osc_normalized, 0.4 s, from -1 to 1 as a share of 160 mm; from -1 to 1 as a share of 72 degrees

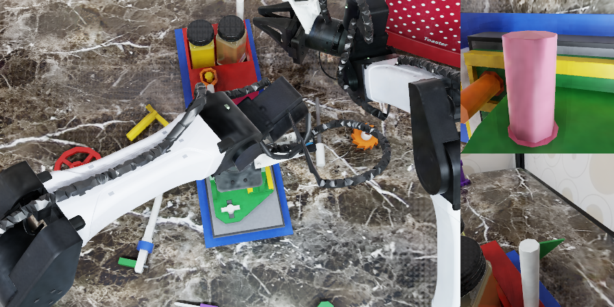R 539 -56 94, 43 88 -18, 90 -44 0, 20. L 290 -5 73, 25 -1 -97, -96 -15 -25, 37. Camera 1 -2 853, 36 1 -93, 0 -100 -1

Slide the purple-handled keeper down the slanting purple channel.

[-0.084, -0.023, 0.126, -0.019, 0.051, 0.007, 0.58, -0.056, 0.168, 0.377, 0.017, 0.012, 0.047, 0.22]
